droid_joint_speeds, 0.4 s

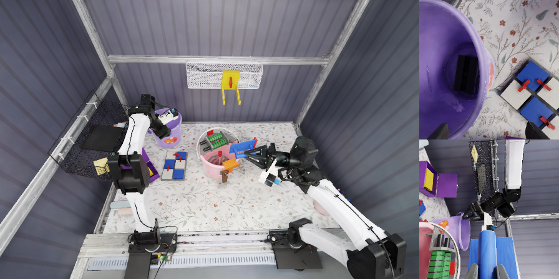R joints 17 57 45 7 -64 -90, 225 -84 348, 19 98 -3, 8 1 100, 16. L joints 1 113 114 -64 13 54, 479 286 226, 45 -19 -87, -76 -59 -27, 68. Camera -141 71 878, 64 -2 -76, -2 -100 1

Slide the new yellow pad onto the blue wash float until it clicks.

[0.00, 0.00, 0.00, 0.00, 0.00, 0.00, 1.00, 0.00, -0.28, -0.54, 0.06, -0.15, 0.01, 0.27]
